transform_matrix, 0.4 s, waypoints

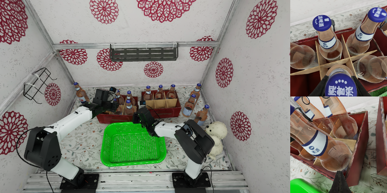R 368 10 135, 72 52 -46, 32 -84 -44, 0. L 415 139 187, 67 -26 -70, -36 -93 0, 39. Camera -128 -63 865, 67 0 -74, -1 -100 -1
right matrix: 0.618 0.316 0.720 0.368 -0.174 -0.838 0.517 0.010 0.767 -0.444 -0.463 0.135; gripper: 0.000
left matrix: 0.648 -0.362 0.670 0.415 -0.255 -0.932 -0.257 0.139 0.717 -0.004 -0.697 0.187; gripper: 0.039

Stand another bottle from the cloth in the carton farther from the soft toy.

right matrix: 0.646 0.302 0.701 0.365 -0.146 -0.852 0.502 0.006 0.749 -0.427 -0.506 0.122
left matrix: 0.640 -0.362 0.678 0.415 -0.253 -0.932 -0.259 0.140 0.726 -0.006 -0.688 0.172; gripper: 0.000
